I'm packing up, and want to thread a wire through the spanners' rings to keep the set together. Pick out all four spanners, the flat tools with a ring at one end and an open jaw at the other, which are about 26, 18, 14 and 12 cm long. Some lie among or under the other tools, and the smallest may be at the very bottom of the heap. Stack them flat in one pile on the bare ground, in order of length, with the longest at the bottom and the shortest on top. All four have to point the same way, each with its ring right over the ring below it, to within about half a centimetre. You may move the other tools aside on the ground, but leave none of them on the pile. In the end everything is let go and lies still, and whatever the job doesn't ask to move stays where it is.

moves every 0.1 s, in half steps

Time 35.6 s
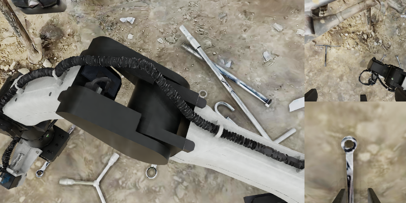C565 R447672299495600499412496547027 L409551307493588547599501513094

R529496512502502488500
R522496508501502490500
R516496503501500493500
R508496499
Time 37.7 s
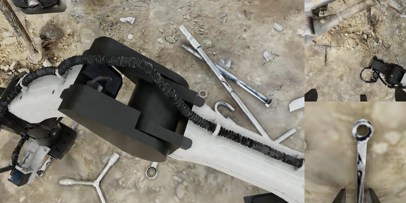C565 R451675301501600499412501548027 L409551307493588547599501513094

R493504505
R495504503
R495504503
R495504503
R495504503
R495504503
R495504503
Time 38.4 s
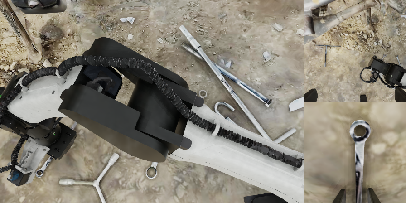C565 R451675301500600500412501548027 L409551307493588547599501513094

R497504503
R497502503
R497502503
R497502503
R497502503
R497502503
R497502503
R497502503
R499502502
R497502503
R497502500500500500472
R497502500500500500472
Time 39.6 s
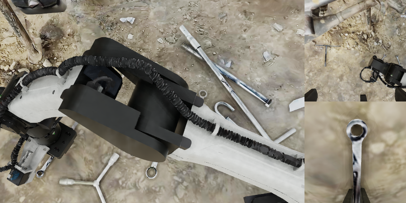C565 R450675302500600500412500548008 L409551307493588547599501513094

R499502502500500500491
R500502500500500500493
R501502498500500500493
R500502500500500500493
R493458502500500503493
R486412504502500507493
R503392505502498507493
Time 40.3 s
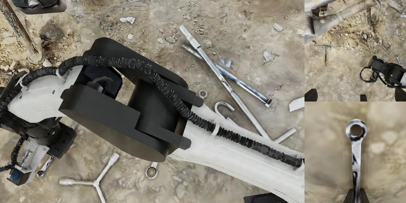C565 R451674301501600500412501548008 L409551307493588547599501513094

R519374505502498510493
R556394508505494512493
R585426511506490515493
R607462512506486515493
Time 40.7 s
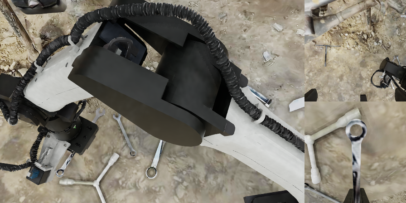C565 R468664300505600498411506546008 L409551307493588547599501513094

R609480516506484518493
R602480518508482522493
R595474520509480526493
R584470521511480527493
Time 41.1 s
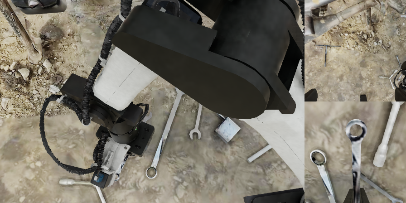C565 R496666299508600496409509540008 L409551307493588547599501513094

R577474523512480526493
R560482525512482526493
R549490526512482523493
R518506525509486518493
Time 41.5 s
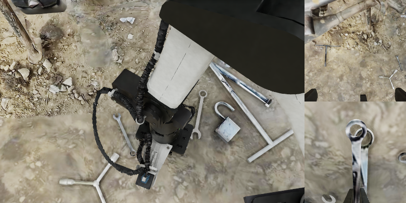C565 R513667300505600496407506535008 L409551307493588547599501513094

R493518523507490514493
R476516522507494514493
R481518513505496510493
R487508510504498508493
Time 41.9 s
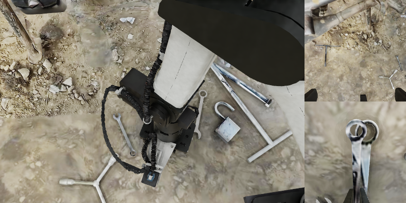C565 R513670302502600498405503532008 L409551307493588547599501513094

R485500508504500508493
R485496508504500508493
R486496507502500507493
R488496505502500507493
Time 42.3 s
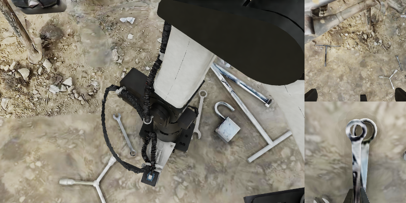C565 R512670303501600499405502532008 L409551307493588547599501513094

R488496505502500507493
R488496505502500507493
R489496504500500506493
R489496504
R490496502
R489496501
R489496501
R490496502
R490496502
R492496501
R490496499
R492496501
R492496501
R492496501
R493506502499500502493
R496514505498500499493
R495518506
